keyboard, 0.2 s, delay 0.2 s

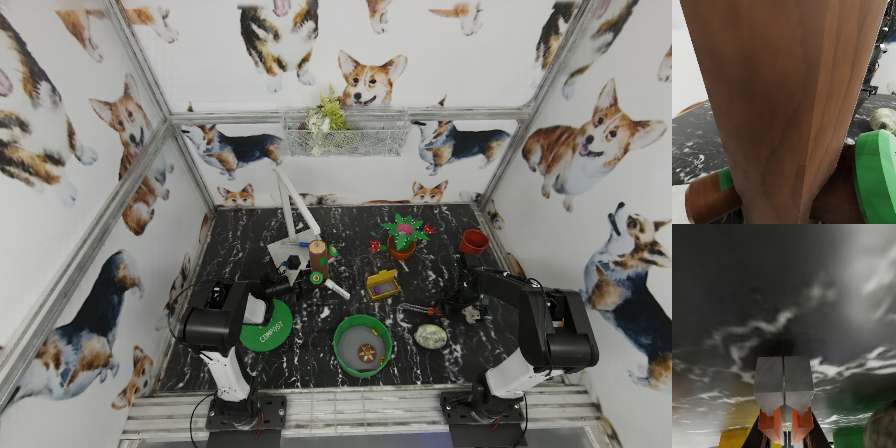R 310 875 395, -38 92 7, -22 -2 -97, 20. L -59 759 464, 92 7 38, 38 0 -93, 50. Camera 893, -1 75 66, 100 1 0

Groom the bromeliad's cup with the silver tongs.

R> x4 L> x11
